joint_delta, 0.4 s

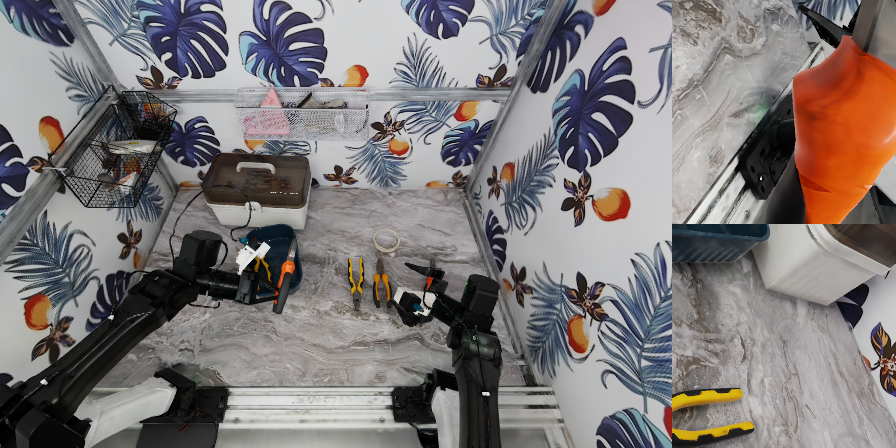R joints -16 35 27 -24 -58 -74, 227 -225 204, 67 68 -29, 65 -36 67, 92. L joints -25 62 51 -34 56 -29, 182 64 247, 1 -92 -39, -36 -37 86, 14. Camera -119 -64 882, 62 0 -79, 0 -100 0

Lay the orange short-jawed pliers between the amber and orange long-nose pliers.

R563478426725447476501 L484499468608603492486
